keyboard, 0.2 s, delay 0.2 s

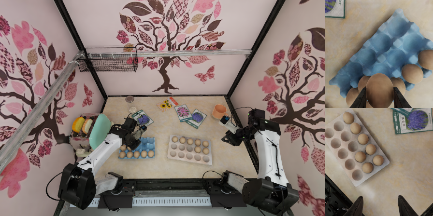R 347 667 344, -34 88 33, 70 1 71, 49. L -178 780 362, 12 96 27, 72 10 -68, 38. Camera 888, -1 77 64, 100 1 0

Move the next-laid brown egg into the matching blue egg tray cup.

R> x1 L> f16 k4 j1 x5
